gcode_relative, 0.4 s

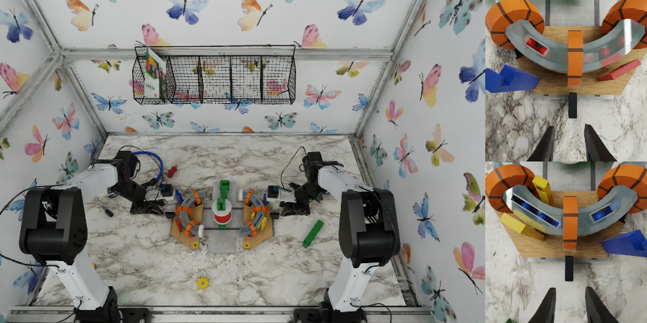R 324 -198 76, 0 50 -87, 100 0 0, 32. L 327 221 76, 1 -49 -87, -100 0 -1, 31. Camera -122 -60 883, 63 0 -78, 0 -100 0

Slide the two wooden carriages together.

T1 G91 G1 X0.0 Y0.0 Z0.0 A0.0 B0.0 C0.0 S31.6
T2 G91 G1 X0.4 Y-0.2 Z-1.3 A0.1 B-0.1 C-0.1 S30.9
